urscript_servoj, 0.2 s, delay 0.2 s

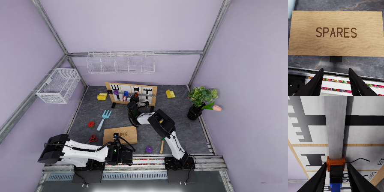R joints 47 125 73 52 54 90, 471 -2 172, 99 -13 0, 0 -1 -100, 47. L joints -89 81 44 -57 -30 -97, 87 108 61, 49 6 -87, 12 -99 0, 57. Camera -120 -66 886, 63 0 -77, -1 -100 -1
servoj([0.8245, 2.1904, 1.2718, 0.9086, 0.9363, 1.5734]) # right
rq_move(127) # right
servoj([-1.5492, 1.4088, 0.7710, -0.9905, -0.5301, -1.6975]) # left
rq_move(97) # left

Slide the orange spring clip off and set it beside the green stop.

servoj([0.8245, 2.1904, 1.2761, 0.9106, 0.9363, 1.5752]) # right
rq_move(184) # right
